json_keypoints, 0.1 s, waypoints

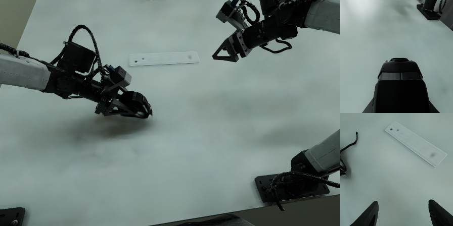R 383 -255 177, 38 55 -75, 72 -68 -13, 68. L 275 34 76, -19 -87 -46, -98 18 6, 45. Camera -90 1 566, 55 -14 -83, -14 -99 7
{"right": {"points": [338.0, -320.5, 266.9, 351.6, -224.9, 183.2, 415.2, -284.4, 171.7]}, "left": {"points": [298.2, 138.8, 130.6, 243.7, 40.3, 77.8, 307.2, 28.6, 73.9]}}

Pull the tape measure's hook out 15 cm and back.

{"right": {"points": [363.9, -294.6, 245.2, 366.5, -192.6, 168.5, 439.0, -239.2, 158.1]}, "left": {"points": [339.5, 159.2, 150.7, 312.6, 51.1, 104.9, 332.4, 48.1, 104.9]}}
